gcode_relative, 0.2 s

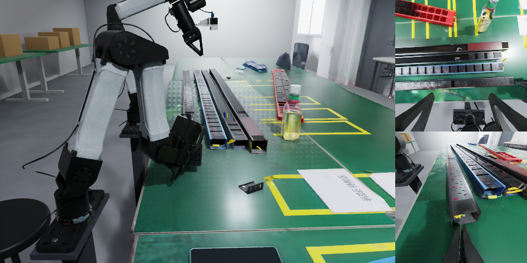R 234 8 30, 11 93 -36, 99 -12 -1, 5. L 271 356 314, 46 1 -89, 0 -100 -1, 95. Camera 269 -826 407, -1 94 -34, 100 1 0

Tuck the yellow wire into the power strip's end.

T1 G91 G1 X-1.2 Y8.8 Z-0.5 A0.0 B0.0 C0.0 S4.8
